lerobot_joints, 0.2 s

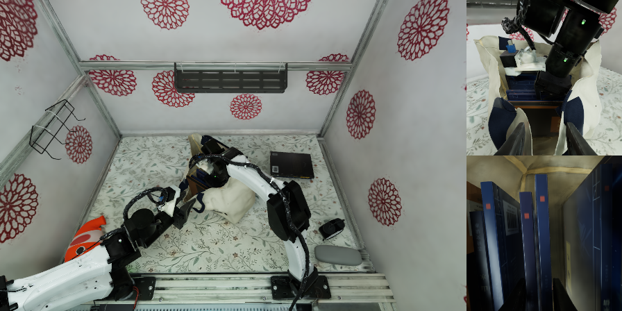R joints 39 116 102 -56 -5 -10, 358 7 129, 24 28 -93, 77 -63 1, 27. L joints -51 48 22 14 -15 -3, 235 85 219, 80 -57 -17, -58 -82 -1, 43. Camera -127 -68 881, 64 -1 -77, -1 -100 0
{"right_j1.pos": 39.4, "right_j2.pos": 116.2, "right_j3.pos": 102.4, "right_j4.pos": -55.5, "right_j5.pos": -4.8, "right_j6.pos": -10.3, "right_grip.pos": 30, "left_j1.pos": -50.8, "left_j2.pos": 47.6, "left_j3.pos": 22.4, "left_j4.pos": 14.4, "left_j5.pos": -15.1, "left_j6.pos": -3.0, "left_grip.pos": 47}

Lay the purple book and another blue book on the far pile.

{"right_j1.pos": 38.5, "right_j2.pos": 117.0, "right_j3.pos": 103.8, "right_j4.pos": -55.8, "right_j5.pos": -8.0, "right_j6.pos": -12.6, "right_grip.pos": 13, "left_j1.pos": -50.8, "left_j2.pos": 47.6, "left_j3.pos": 22.4, "left_j4.pos": 14.4, "left_j5.pos": -15.1, "left_j6.pos": -3.0, "left_grip.pos": 0}
